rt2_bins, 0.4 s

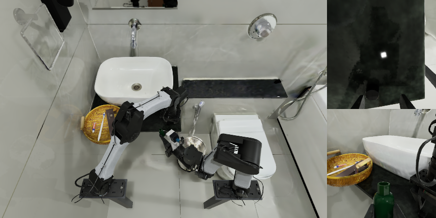R 214 33 138, 74 67 -3, 67 -74 2, 22. L 350 -6 32, 4 -3 -100, -20 -98 2, 43. Camera -151 20 905, 56 1 -83, 1 -100 -1

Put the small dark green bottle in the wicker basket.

0 128 128 128 128 128 128 226 128 128 122 128 128 128 137
